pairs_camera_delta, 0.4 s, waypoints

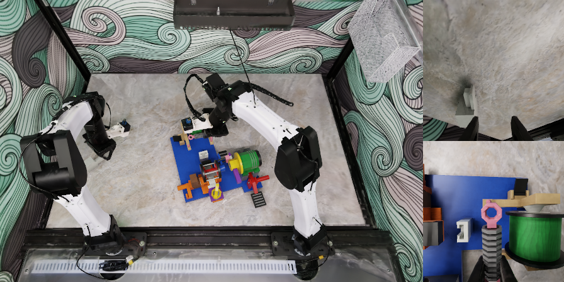R -22 -25 873, -41 46 79, -29 -89 36, 16. L -385 48 896, -11 63 77, 73 58 -37, 36. Camera 890, 1 -48 -88

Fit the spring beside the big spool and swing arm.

R: position x=+7 y=+7 z=+14 rotation rx=-0.8 ry=+2.6 rz=-0.4 grip=-16 | L: position x=-23 y=-6 z=+9 rotation rx=-0.1 ry=-2.3 rz=+3.6 grip=+1
